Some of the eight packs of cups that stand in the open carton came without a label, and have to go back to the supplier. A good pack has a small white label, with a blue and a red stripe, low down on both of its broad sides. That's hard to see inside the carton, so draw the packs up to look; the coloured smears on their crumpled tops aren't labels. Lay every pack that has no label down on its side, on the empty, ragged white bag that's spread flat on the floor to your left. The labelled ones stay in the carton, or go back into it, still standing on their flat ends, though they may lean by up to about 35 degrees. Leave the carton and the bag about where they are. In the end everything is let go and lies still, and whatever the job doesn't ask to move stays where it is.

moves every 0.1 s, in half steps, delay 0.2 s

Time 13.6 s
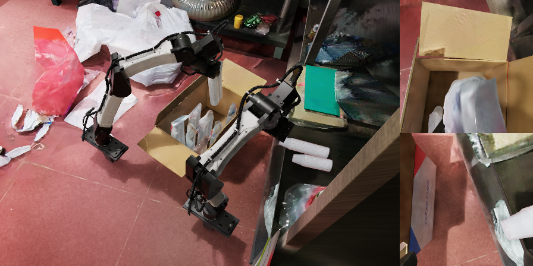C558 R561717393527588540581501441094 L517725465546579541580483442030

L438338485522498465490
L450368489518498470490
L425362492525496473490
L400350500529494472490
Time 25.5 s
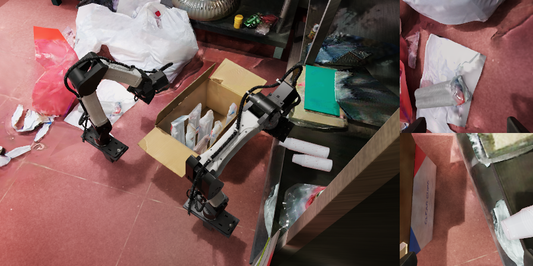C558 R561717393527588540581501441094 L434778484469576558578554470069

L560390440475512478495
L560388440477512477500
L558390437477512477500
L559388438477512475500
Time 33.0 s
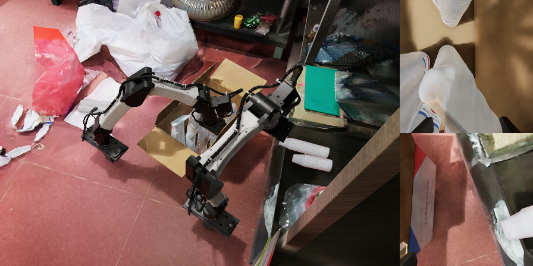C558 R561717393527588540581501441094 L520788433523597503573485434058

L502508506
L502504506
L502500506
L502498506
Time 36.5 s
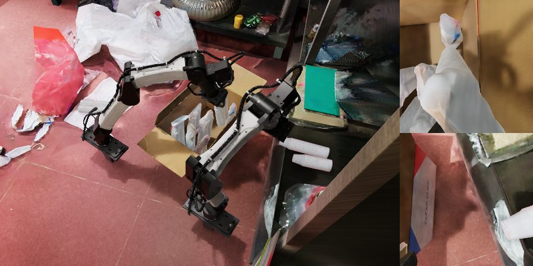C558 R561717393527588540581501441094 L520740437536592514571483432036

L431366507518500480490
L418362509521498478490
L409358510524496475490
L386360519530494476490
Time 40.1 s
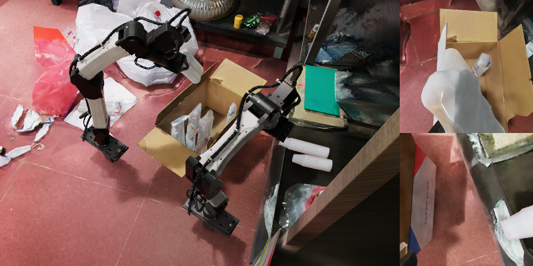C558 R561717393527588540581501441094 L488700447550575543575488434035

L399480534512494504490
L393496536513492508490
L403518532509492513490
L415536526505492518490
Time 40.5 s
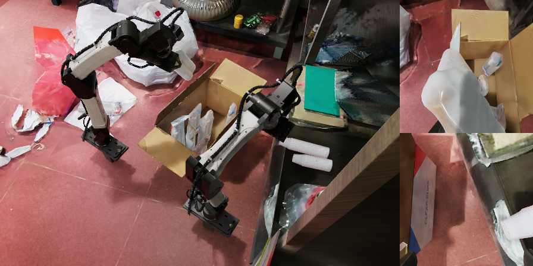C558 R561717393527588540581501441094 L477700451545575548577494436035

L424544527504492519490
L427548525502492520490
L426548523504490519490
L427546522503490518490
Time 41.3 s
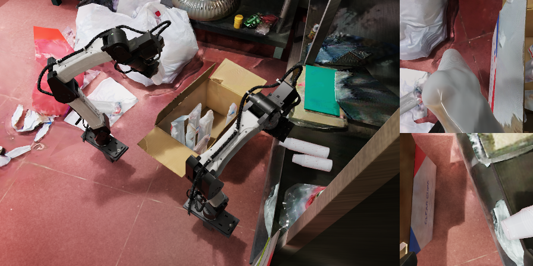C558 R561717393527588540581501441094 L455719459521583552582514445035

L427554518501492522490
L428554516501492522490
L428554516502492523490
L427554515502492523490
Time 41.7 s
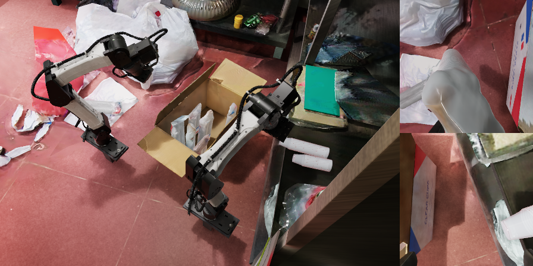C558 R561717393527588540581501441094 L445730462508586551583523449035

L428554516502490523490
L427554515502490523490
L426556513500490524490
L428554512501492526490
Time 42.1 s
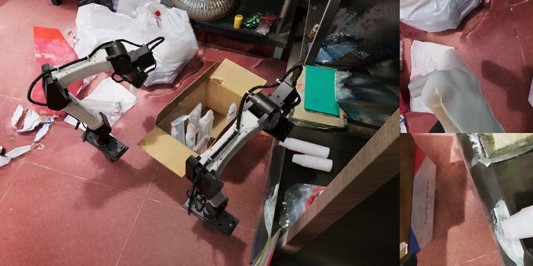C558 R561717393527588540581501441094 L436741465494586550582532454035

L426554510501492526490
L426554510501492526490
L425554509501492526490
L425554509500492527490
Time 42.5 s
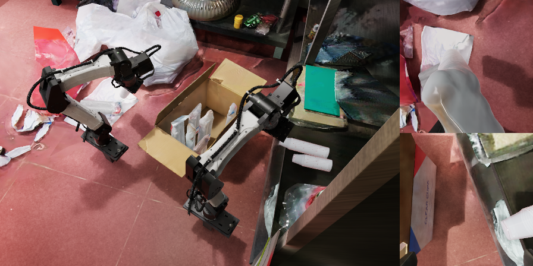C558 R561717393527588540581501441094 L426752467481586548580542458035

L425554509500492527490
L425552509501492529490
L424552507501492529490
L425552504501492529490
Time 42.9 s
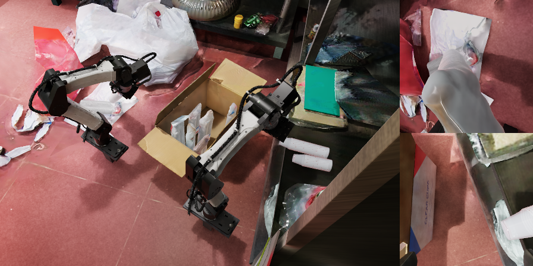C558 R561717393527588540581501441094 L416763469468583545577550462035

L425552504499492530490
L423552503498492531490
L423554503497492534490
L424556500497492534490
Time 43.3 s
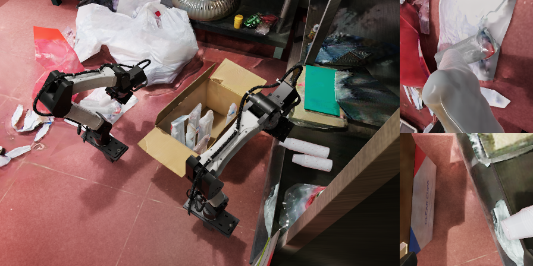C558 R561717393527588540581501441094 L406773470456579543574559466035

L424554497497492534490
L424552497499492533490
L424548497499492533490
L425548494499492533490
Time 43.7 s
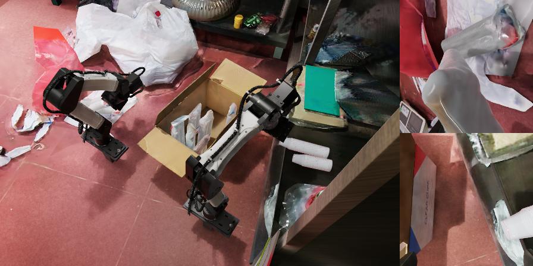C558 R561717393527588540581501441094 L395784470443573538567567469035

L427548493499492533490
L432544494498494531490
L434544493499494530490
L435546492499494530490
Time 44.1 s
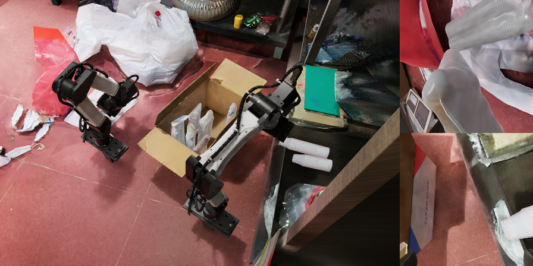C558 R561717393527588540581501441094 L384794468432566531559575471035

L452530495500498524490
L464530498502500520490
L472532505505500518490
L476540500503500518490
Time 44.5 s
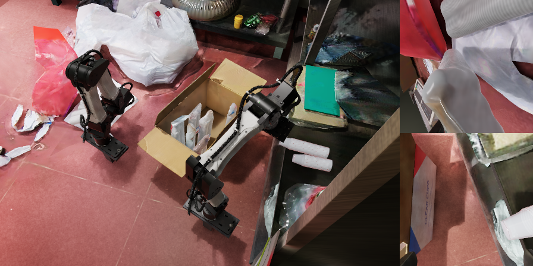C558 R561717393527588540581501441094 L377802466425560528553580471035

L480536497500500514490
L492534503505500507514
L501542504503500498513
L514550500500500486527
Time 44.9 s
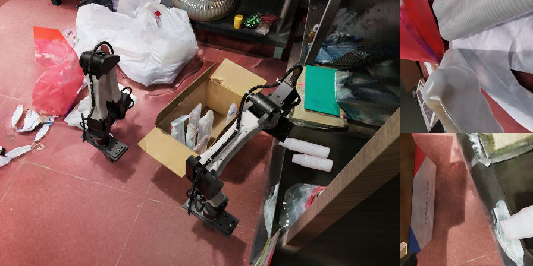C558 R561717393527588540581501441094 L374809466422555528548583471035

L524550500498500480516
L552536497495498472521
L575524488492498469513
L563514478488498476507
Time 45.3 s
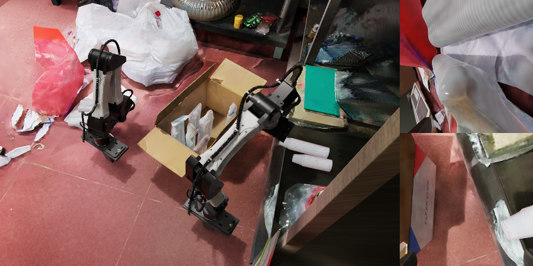C558 R561717393527588540581501441094 L376815468425558531552581474068

L542506463483492480500
L522506448480490485500
L536488447480490489500
L558472454483494493500
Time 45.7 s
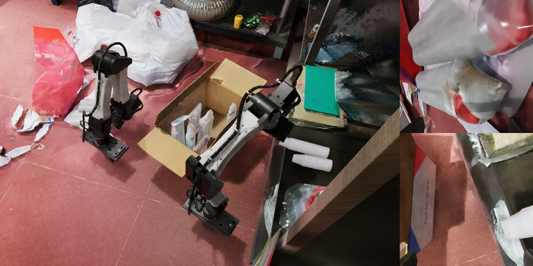C558 R561717393527588540581501441094 L386817471433566535560575475074

L565440457484494494500
L551414447482492496500
L541390434478492493500
L541380430475496493500
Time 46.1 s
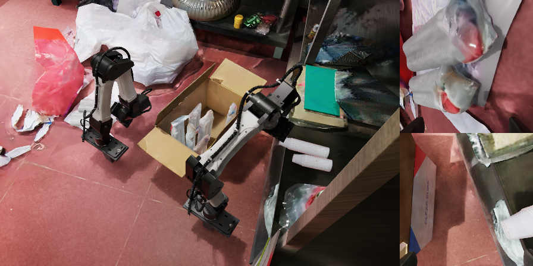C558 R561717393527588540581501441094 L401810472442571539567569474074

L516414432473496500500
L484454436471492511500
L458486437469490519500
L462494446473492517500
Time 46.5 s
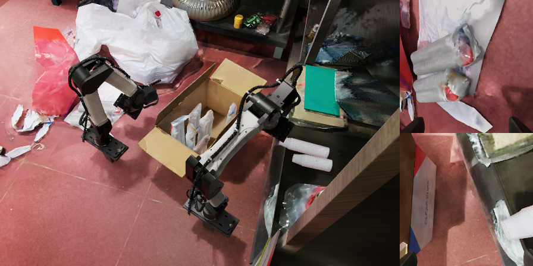C558 R561717393527588540581501441094 L411796470451577541573562472074

L470494458479494512500
L473496462481494511500
L477494467484494512500
L480494475487496509500
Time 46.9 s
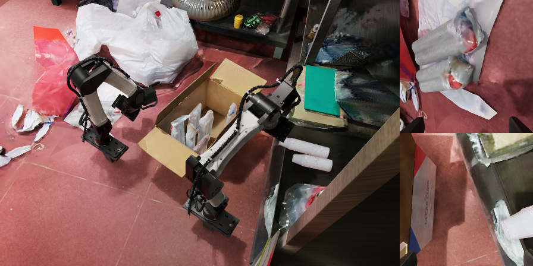C558 R561717393527588540581501441094 L409796467448577536572563471074

L483494480490498510500
L488494486493500507500
L491496491495502506500
L496498498
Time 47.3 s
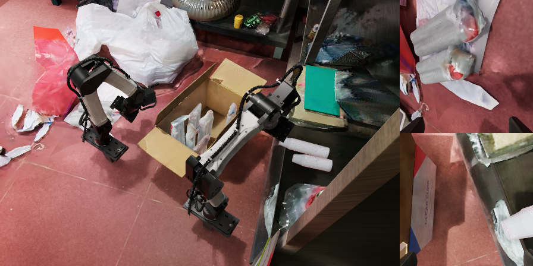C558 R561717393527588540581501441094 L407795464444577531571563469074

hold
hold
hold
L524472500501506492500
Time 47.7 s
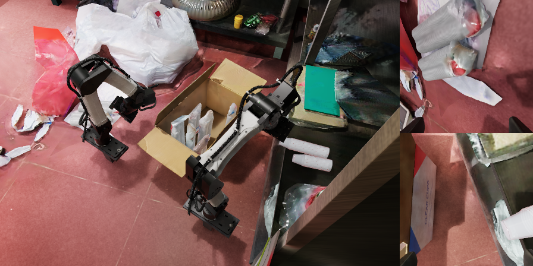C558 R561717393527588540581501441094 L407795464443577530570564468074

L549444497503510483500
L575410491504514470494
L583390485502512464494
L576382473500510466494
L569384463498510470500
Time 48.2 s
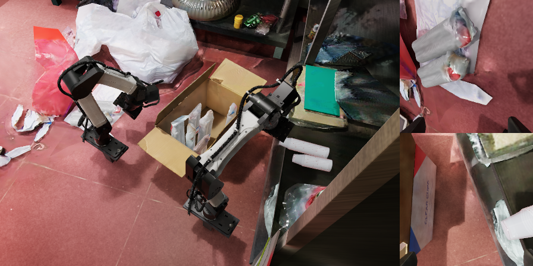C558 R561717393527588540581501441094 L419784465457583537575555463069

L565386457498512470495
L564386455498510470500
L565384454500510468495
L565382454501510467500
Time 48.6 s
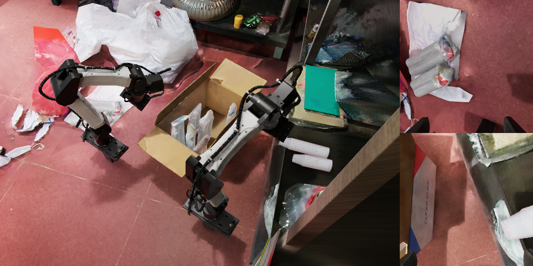C558 R561717393527588540581501441094 L431767461474587541579544457064

L567382453502510464495
L569382451503510463500
L575390447502510464500
L580400443503510466500
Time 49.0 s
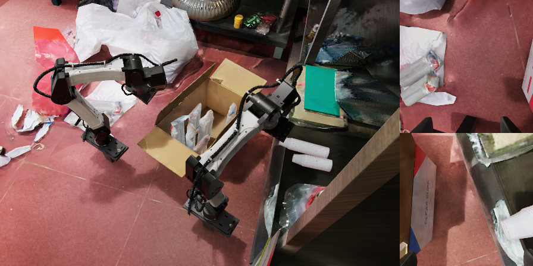C558 R561717393527588540581501441094 L445748454494589544581531449059

L578434445502508474500
L573460448501504480500
L568472454502502482500
L571482455503500483500
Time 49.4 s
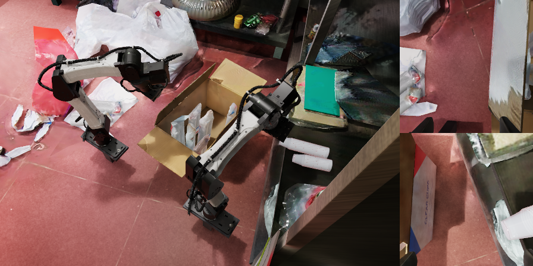C558 R561717393527588540581501441094 L458732444513589545579518441058

L573488454504498485500
L574494455507498485500
L569508456509494489500
L566518455509494491500
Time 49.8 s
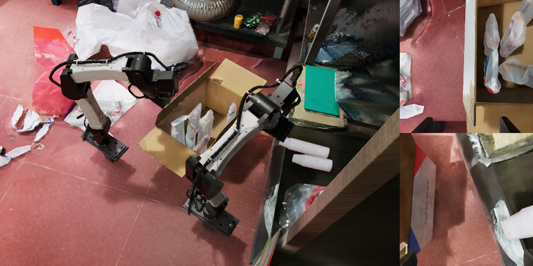C558 R561717393527588540581501441094 L470731433518589543576515437058

L565524457509492491500
L550544470509488499500
L533560481510486503500
L523570491511484505500
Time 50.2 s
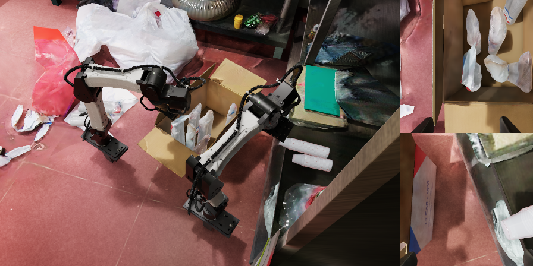C558 R561717393527588540581501441094 L477736425516588544575518437058

L509576509510484507500
L502576523509486506500
L500568532508488501500
L504556529506490498500
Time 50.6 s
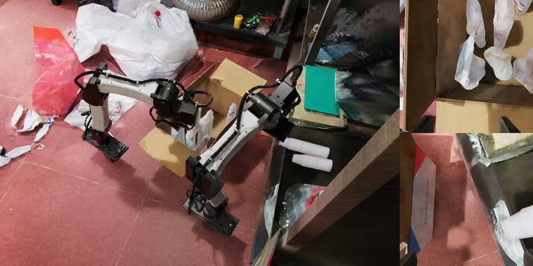C558 R561717393527588540581501441094 L477749422503588548576529442058

L511538526505492494500
L516532526506492491500
L517530524505494489500
L514532527504494492500
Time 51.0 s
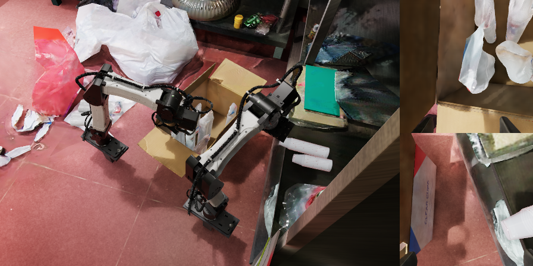C558 R561717393527588540581501441094 L476755424499587549576532444058

L516528526504494492500
L515524524504496492500
L513524522504498492500
L512526524505498494500
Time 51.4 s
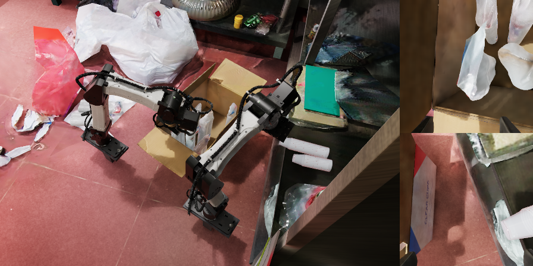C558 R561717393527588540581501441094 L476759426498587549578532445058

L513524522505498494500
L515516521505500494500
L514512520505500494500
L513510518505500494500
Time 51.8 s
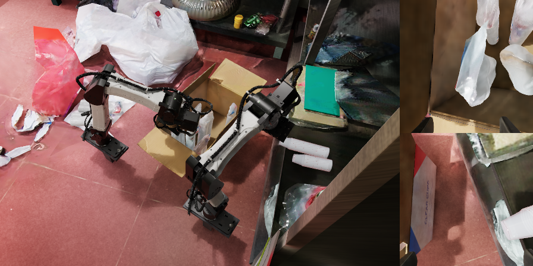C558 R561717393527588540581501441094 L476761427498587549578532446058

L510510517507500495500
L510508517507500495500
L510508517505500497500
L509506516505500497500
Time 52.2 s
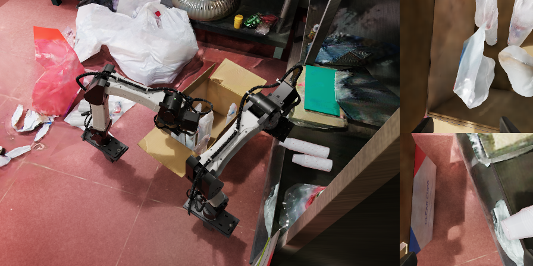C558 R561717393527588540581501441094 L476762427499587549578531446058

L508502511
L503502505
hold
hold
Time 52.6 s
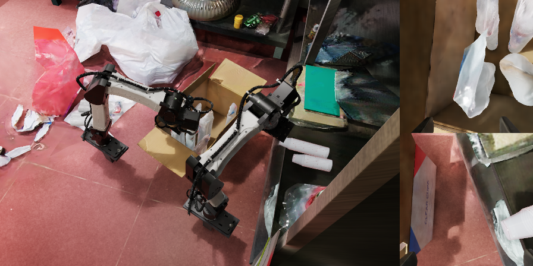C558 R561717393527588540581501441094 L477763429500586550579531447058

hold
hold
L499524506496500498500
L501548512491502494500
L503566518489500491500
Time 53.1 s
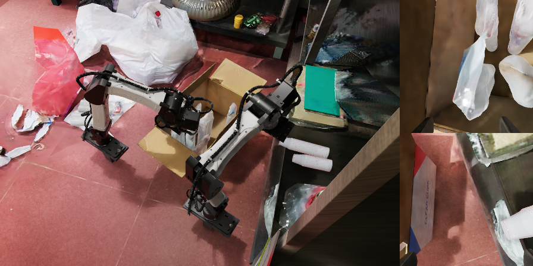C558 R561717393527588540581501441094 L477763429500586551579531447058

L515558514487500485500
L524536503486502480500
L528524495485502479500
L525520494485502482500
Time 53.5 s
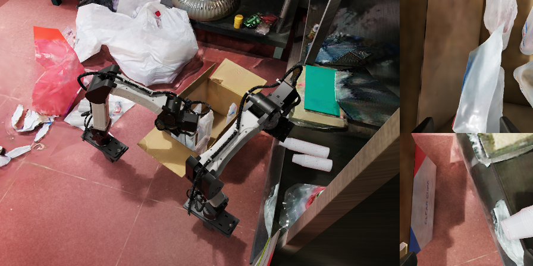C558 R561717393527588540581501441094 L474774434498586551578533447058

L520516493485502482500
L517512493486502483500
L516504488487502485500
L516502488488500486500
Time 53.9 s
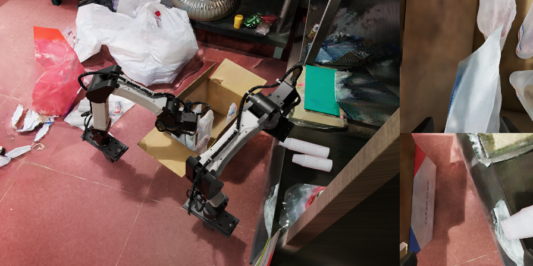C558 R561717393527588540581501441094 L476780436502587549579529446058

L516500491488500486500
L511504492487500489500
L511506492487500489500
L513502491487500489500
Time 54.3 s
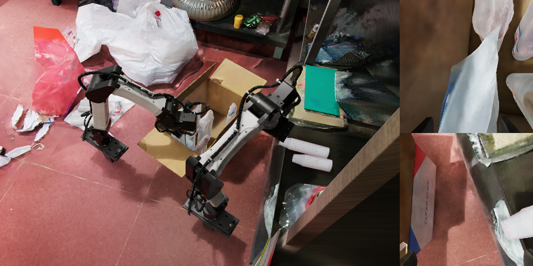C558 R561717393527588540581501441094 L476783436504588548580526446058

L512498489487500489500
L511496487489500491500
L510494486490502493500
L510492486490502493500
